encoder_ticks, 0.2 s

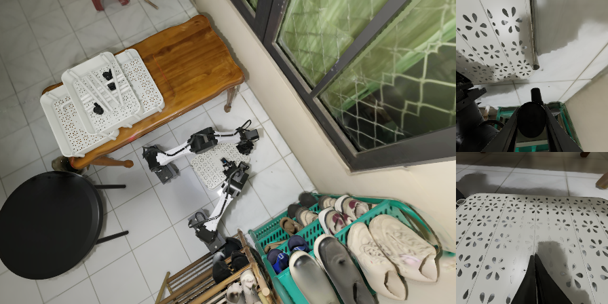R joints 22 170 78 23 -51 -61, 317 44 72, -9 81 -58, 100 8 -3, 0. L joints -20 164 122 -38 22 -104, 484 -9 165, 3 -39 -92, 99 -11 8, 34. Camera 236 -124 1402, 12 16 -98, 79 -62 0
2303,3980,2933,2307,1462,1352,0,1822,3914,3434,1614,2293,861,34

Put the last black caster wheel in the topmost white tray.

2303,3981,2931,2303,1465,1351,0,1849,3805,3343,1593,2262,915,0
